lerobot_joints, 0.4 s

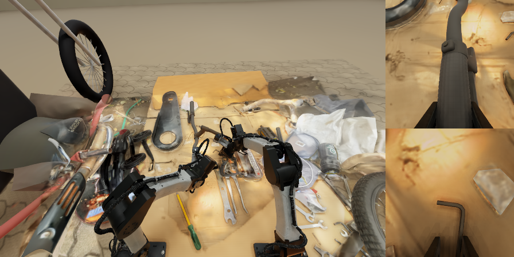R joints 12 131 94 -30 -26 -41, 485 -99 11, 25 50 -83, 86 -51 -5, 23. L joints -46 99 57 -14 -34 -39, 348 56 85, 73 5 -68, 7 -100 -1, 33. Camera -74 45 800, 70 3 -72, 1 -100 -3
{"right_j1.pos": 12.1, "right_j2.pos": 130.7, "right_j3.pos": 94.0, "right_j4.pos": -30.4, "right_j5.pos": -26.1, "right_j6.pos": -41.1, "right_grip.pos": 25, "left_j1.pos": -46.1, "left_j2.pos": 98.6, "left_j3.pos": 56.8, "left_j4.pos": -13.7, "left_j5.pos": -34.0, "left_j6.pos": -38.7, "left_grip.pos": 35}

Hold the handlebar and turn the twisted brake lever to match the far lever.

{"right_j1.pos": 12.6, "right_j2.pos": 117.8, "right_j3.pos": 77.2, "right_j4.pos": -8.8, "right_j5.pos": -42.9, "right_j6.pos": -39.7, "right_grip.pos": 26, "left_j1.pos": -46.1, "left_j2.pos": 98.6, "left_j3.pos": 56.8, "left_j4.pos": -13.7, "left_j5.pos": -34.0, "left_j6.pos": -38.7, "left_grip.pos": 0}
